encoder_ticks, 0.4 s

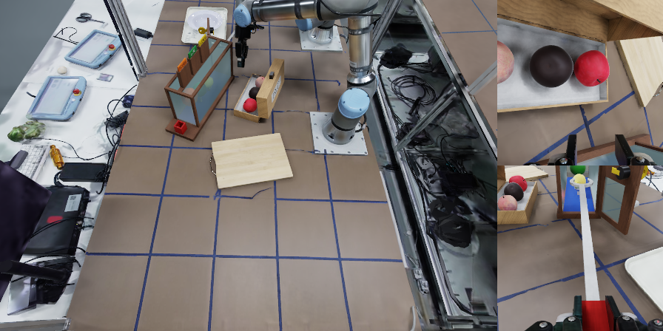R joints 36 -87 126 -90 -42 -140, 435 -406 148, 34 78 -53, 92 -38 2, 25. L joints -121 -114 -88 -89 126 -202, 480 111 176, 4 65 -76, 26 73 64, 37. Camera 457 1128 1017, -2 -49 -87, -100 -2 4
2461,1055,3484,1019,1568,454,25,668,753,1042,1033,3476,-249,37

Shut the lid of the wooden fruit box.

2461,1045,3480,1033,1569,455,1,668,754,1042,1031,3475,-248,38
